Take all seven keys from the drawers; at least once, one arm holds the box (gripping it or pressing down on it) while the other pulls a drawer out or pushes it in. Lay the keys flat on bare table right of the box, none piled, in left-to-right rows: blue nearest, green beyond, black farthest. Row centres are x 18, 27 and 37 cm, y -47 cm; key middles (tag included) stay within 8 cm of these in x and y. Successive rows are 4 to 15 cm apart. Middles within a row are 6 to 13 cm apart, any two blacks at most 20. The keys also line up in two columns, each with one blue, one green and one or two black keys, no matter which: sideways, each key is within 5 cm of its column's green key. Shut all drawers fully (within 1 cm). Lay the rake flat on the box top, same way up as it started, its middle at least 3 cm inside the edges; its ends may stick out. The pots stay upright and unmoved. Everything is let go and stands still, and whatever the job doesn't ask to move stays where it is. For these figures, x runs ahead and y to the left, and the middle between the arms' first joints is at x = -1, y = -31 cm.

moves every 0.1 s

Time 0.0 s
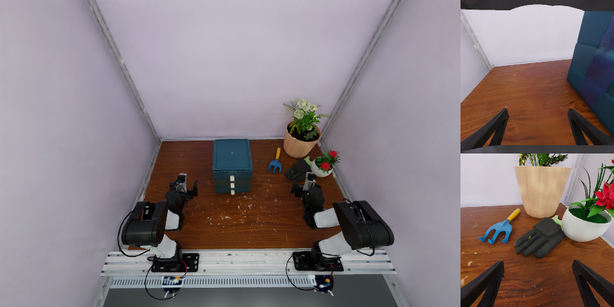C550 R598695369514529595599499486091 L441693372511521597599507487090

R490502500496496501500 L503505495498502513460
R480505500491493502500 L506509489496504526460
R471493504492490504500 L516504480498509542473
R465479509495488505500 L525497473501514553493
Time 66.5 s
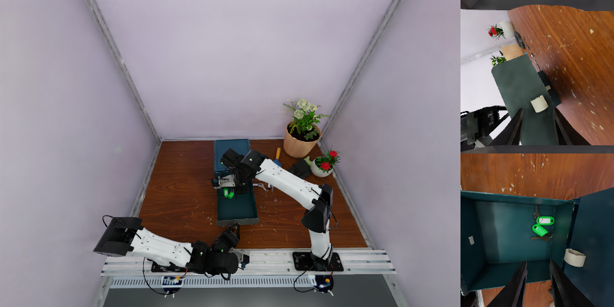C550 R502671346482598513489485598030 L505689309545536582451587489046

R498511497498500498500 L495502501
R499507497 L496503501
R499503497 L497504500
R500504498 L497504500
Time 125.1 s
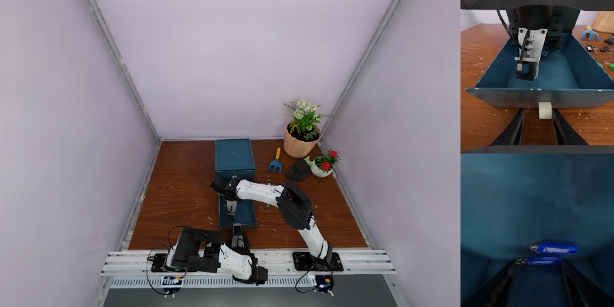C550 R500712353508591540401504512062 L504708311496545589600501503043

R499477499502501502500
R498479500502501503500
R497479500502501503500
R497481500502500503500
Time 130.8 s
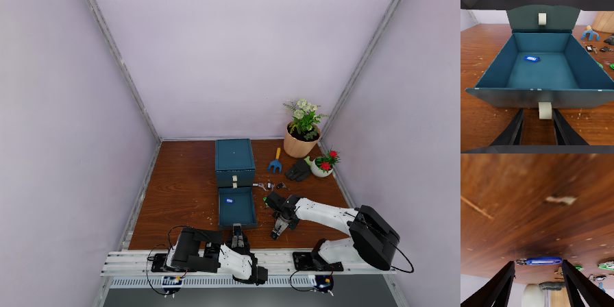C550 R564714325524595519424506565062 L504708311496545589600501503043

hold
hold
R500500500499500500514
R500500500499500500513
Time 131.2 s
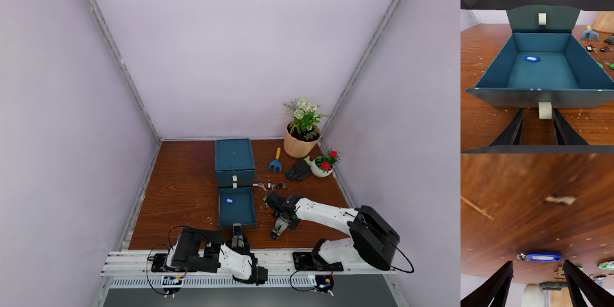C550 R564714325524595520424506565071 L504708311496545589600501503043

R500500500500500500508
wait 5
R500493500
R500487500
R500481500
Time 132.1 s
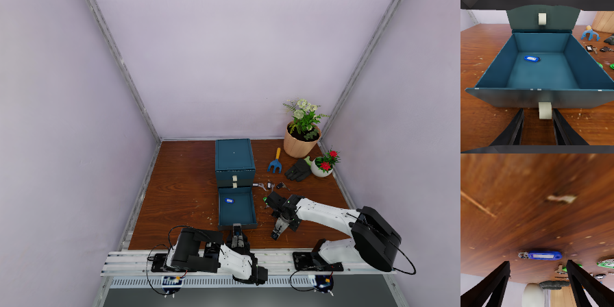C550 R565713324524595520424506565075 L504708311496545589600501503043

R500477501
R487474505503509509500
R477474507506517517500
R459468512509526532500
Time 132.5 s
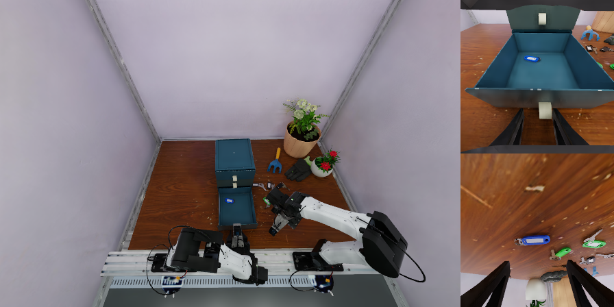C550 R561705327518596524430495571075 L504708311496545589600501503043

R444464515512530543500
R432457519511534553500
R423451523509536559500
R422451524503535559495
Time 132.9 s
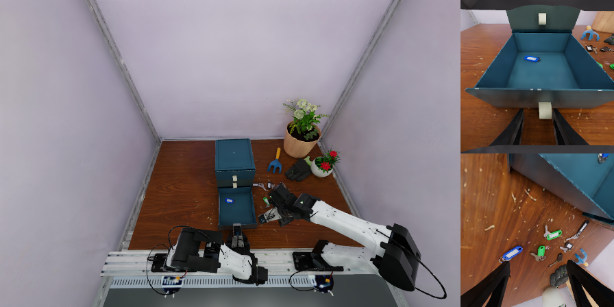C550 R547694331485593534466463586074 L504708311496545589600501503043

R421450524499532558495
R424457523495527553494
R427461522493523549494
R430472521492518543494
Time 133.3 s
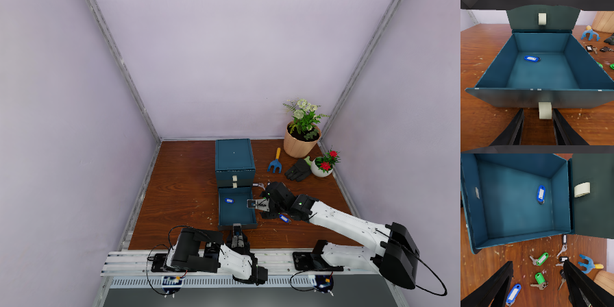C550 R530687336457582539508461592066 L504708311496545589600501503043

R432479520491515539494
R435486519491513535494
R437491518490511533494
R440496516491510531494
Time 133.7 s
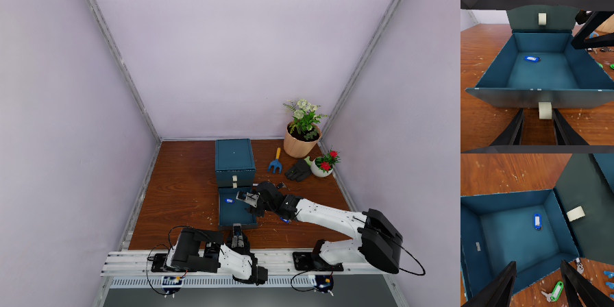C550 R517689339445575537528474592058 L504708311496545589600501503043

R441498515491509529494
R443503515492507527494
R445507515492505525494
R453512516494503520494
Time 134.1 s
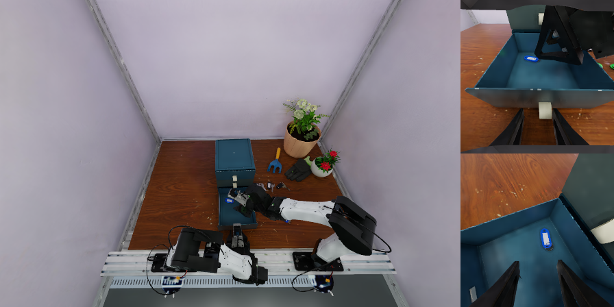C550 R504700342436569534541493591049 L504708311496545589600501503043

R459514516496501516494
R469508518499500512494
R476503520501500510495
R481492518502500510500
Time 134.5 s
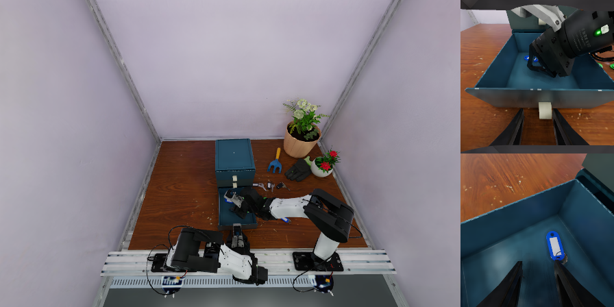C550 R499710343435569530542500591041 L504708311496545589600501503043

R483487515503500509500
R486484514503500509500
R487485514504500508500
R488486513503500508500
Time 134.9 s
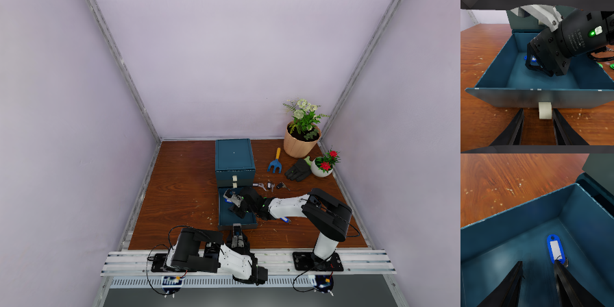C550 R498709344433568530542501591041 L504708311496545589600501503043

R488487513503500507500
R489487513503500507500
R489487513503500507500
R489488513503500507500
R489488513503500507500
R489488512503500507500
R489488512503500507500
R489488512503500507500
R489488512503500507500
R490489512503500506500
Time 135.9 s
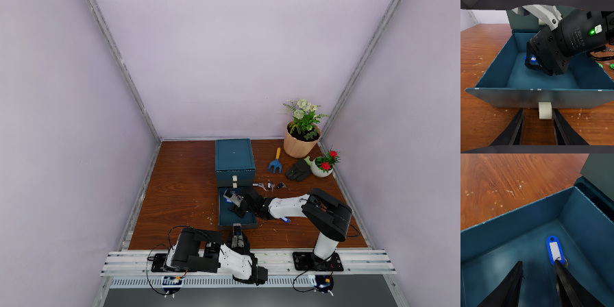C550 R498709344433567531542501591041 L504708311497545589600501503043

R490489512503500506500
R491489511502500506500
R491490509502500505500
R492491509502500505500
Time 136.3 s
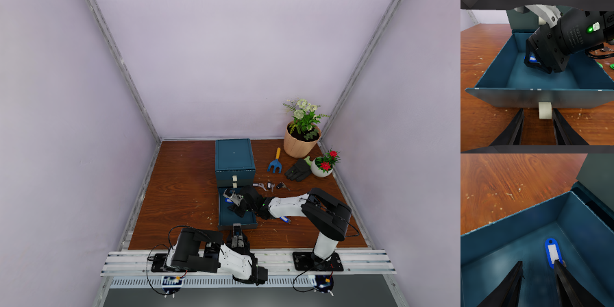C550 R497708345432566531542501591041 L504708311497545589600501503043

R492491508502500505500
R492492508502500505500
R493492508502500504500
R493493508502500504500
R493493508502500504500
R493493508502500504500
R493493508502500504500
R493492508502500504500
R494493507502500504500
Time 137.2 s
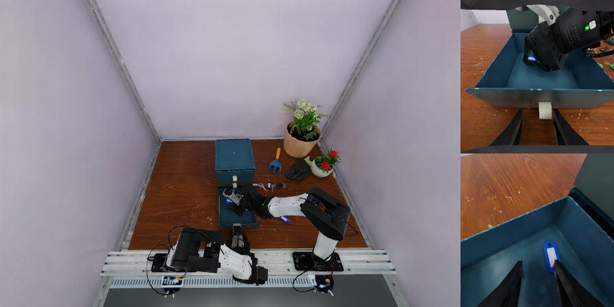C550 R496708346431565531542501591041 L504708311497545589600501503043

R495494504502500503500
R497496503
R497497502
R498498502
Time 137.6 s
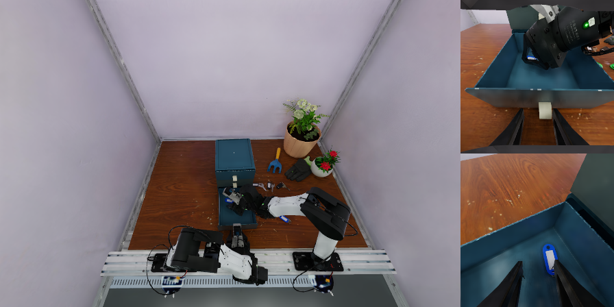C550 R496707347430564532542501591041 L504708311497545589600501503043

R498498502
R498498502
R498498502
R498498502
R498498501
R498498501
R499498501
R499498501
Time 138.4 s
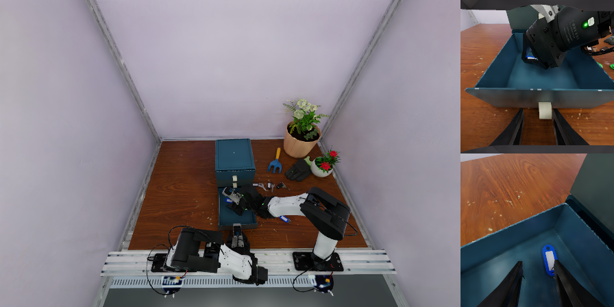C550 R496706347430563532542500591041 L504708311497545589600501503043

hold
R499503506
R499508512
R500512516
R500512516
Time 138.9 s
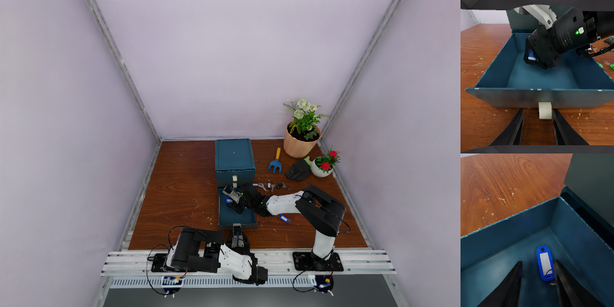C550 R496710350430564533544502590041 L504708311497545589600501503043

R499509511
R497507507502498502500
R496507505502498502500
R497509504
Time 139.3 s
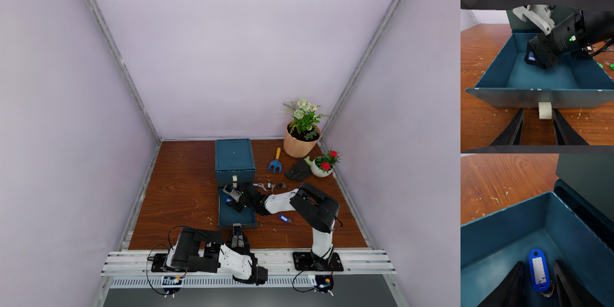C550 R496712353429562533544502590041 L504708311497545589600501503043

R500510502
R502510499
R504510497500499496500
R505510497499499496500
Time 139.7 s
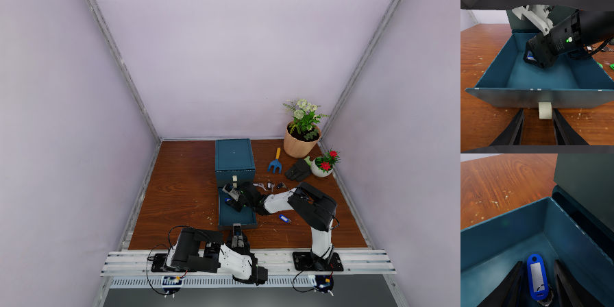C550 R494712354427560533543502590041 L504708311497545589600501503043

R505508497499499496500
R505507497499499496500
R505507497499499496495
R505507497499499496495
R505507497499499496494
R505507497499499496494
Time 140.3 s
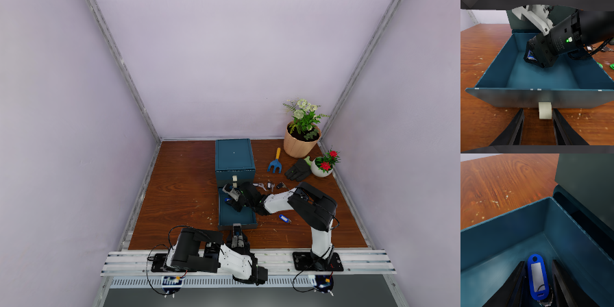C550 R494712354427560533543502590034 L504708311497545589600501503043

R505507497499499496494
R505507498499500496494
R505507498499500497494
R505507498499500497494
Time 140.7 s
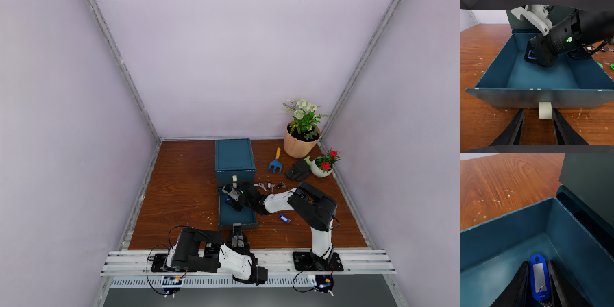C550 R494712353427560532541502591026 L504708311497545589600501503043

R506507498499501497494
R506507498499501497494
R506507498499501497495
R506507498499501497495
R505500496499501497507
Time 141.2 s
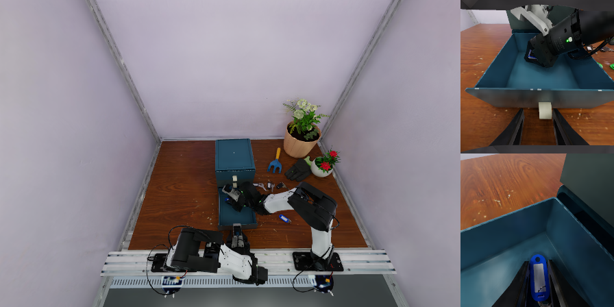C550 R494712353427560532541502591025 L504708311497545589600501503043

R505494494499501497500
R505488490498501497500
R504482486
R501476482
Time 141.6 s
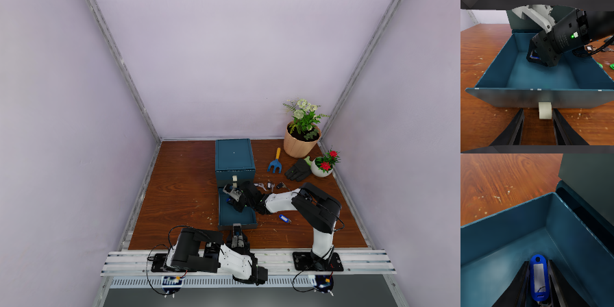C550 R496711352430564531542501591025 L504708311497545589600501503043

R499472477
R499473473
R501476472
R502484481
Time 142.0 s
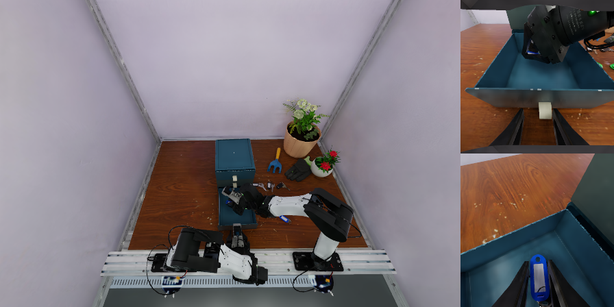C550 R495703345429563531540501592025 L504708311497545589600501503043

R502490489
R502495494
R502496495
R501495495
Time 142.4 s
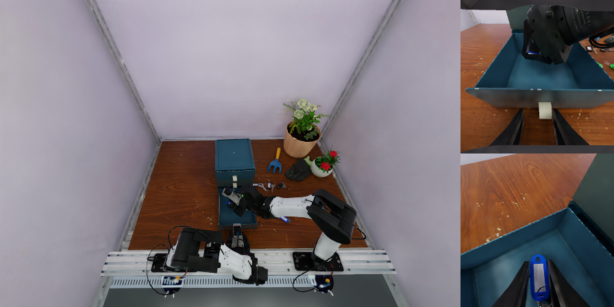C550 R496703344430564531541501591025 L504708311497545589600501503043

R500494495
R499493496
R499493496501501503500
R499493496501501503500
R499493496501501503500
R498492496501501503500
R498492496501501503500
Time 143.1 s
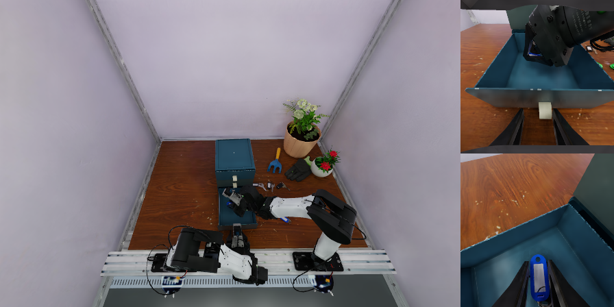C550 R496704344431565531542501591025 L504708311497545589600501503043

R497491497501501503500
R497490498501501503500
R497490498501501503500
R511487500507500497500
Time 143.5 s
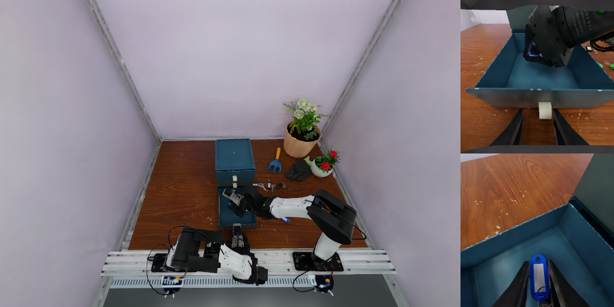C550 R496704344431565531542501591025 L504708311497545589600501503043

R525484502513500491500
R544471500518502490500
R556463499521504490500
R565464495517511495500
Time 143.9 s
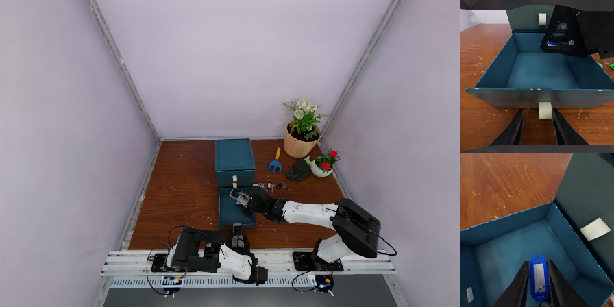C550 R509694342436564543543484589025 L504708311497545589600501503043

R568469495513517501500
R568486492504523508500
R567498490498526513500
R557517487491526515500
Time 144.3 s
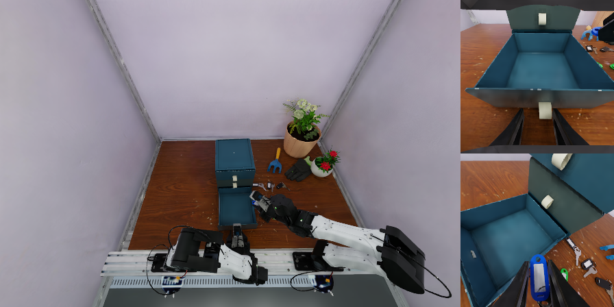C550 R530688337441556559560482578025 L504708311497545589600501503043

R548530485487525516500
R534538486487519512500
R524539488488515510500
R515535492492510506500
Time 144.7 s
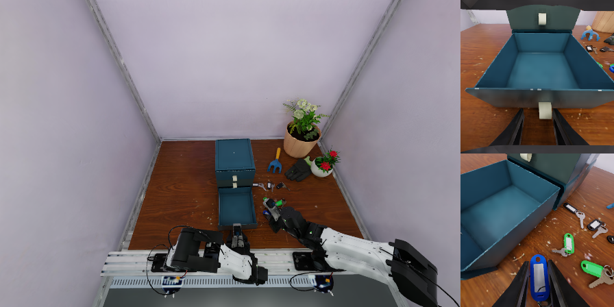C550 R543703330448561560574496568025 L504708311497545589600501503043

R511532494494507502500
R504521498498504502500
R500509502501503504500
R496500505504503506500
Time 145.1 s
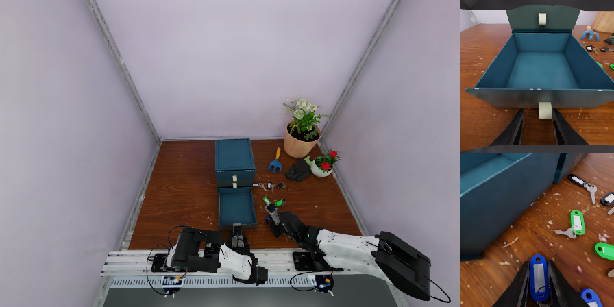C550 R546713328452567557576499565025 L504708311497545589600501503043

R495498506504502506500
R496497505503502505500 L500499517
R498497503502502504500 L499499533
R499498502502501503500 L499498547
